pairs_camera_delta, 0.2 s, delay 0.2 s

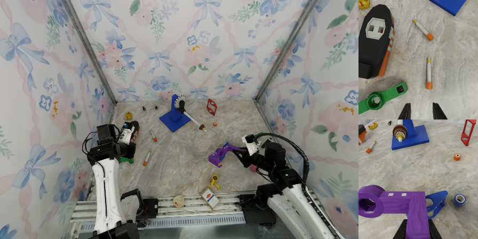R 296 161 766, -56 -22 80, 82 -32 48, 20. L -232 133 717, 11 8 99, 98 15 -12, 24. Camera 859, 1 -62 -78

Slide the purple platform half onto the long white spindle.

R: position x=+13 y=-24 z=-8 rotation rx=+24.7 ry=+0.8 rz=-3.7 grip=-20 | L: position x=+0 y=+0 z=+0 rotation rx=-0.1 ry=-0.1 rz=+0.0
